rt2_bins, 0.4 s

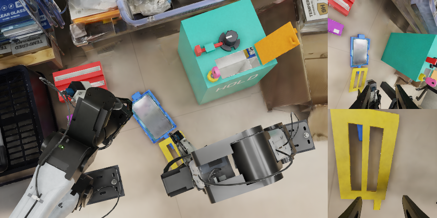R -6 -64 55, 12 -5 -99, 40 -91 9, 60. L 162 94 283, 39 -44 -81, 44 -69 58, 38. Camera -8 36 1157, 16 -4 -99, -23 -97 0

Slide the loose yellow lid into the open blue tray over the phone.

0 101 114 124 132 121 126 136 145 124 94 150 141 121 150
